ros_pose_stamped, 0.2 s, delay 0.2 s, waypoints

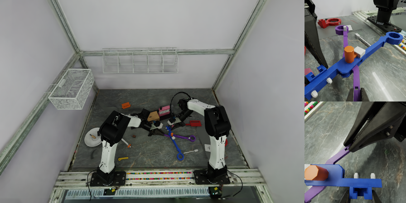R 303 -92 70, -36 62 -69, 86 50 0, 26. L 256 -27 67, -35 -89 -29, -93 36 0, 9. Camera -114 58 871, 64 -2 -77, -2 -100 1
right_pose: {position: {x: 0.3032, y: -0.0916, z: 0.0698}, orientation: {x: -0.459, y: -0.798, z: -0.194, w: 0.339}}
right_gripper: {position: 0.0260}
left_pose: {position: {x: 0.2563, y: -0.0274, z: 0.0668}, orientation: {x: 0.454, y: -0.661, z: 0.337, w: 0.494}}
left_gripper: {position: 0.0088}

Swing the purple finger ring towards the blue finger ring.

right_pose: {position: {x: 0.3031, y: -0.0911, z: 0.0704}, orientation: {x: -0.462, y: -0.797, z: -0.192, w: 0.338}}
right_gripper: {position: 0.0141}
left_pose: {position: {x: 0.2615, y: -0.0293, z: 0.0661}, orientation: {x: 0.419, y: -0.676, z: 0.297, w: 0.528}}
left_gripper: {position: 0.0000}
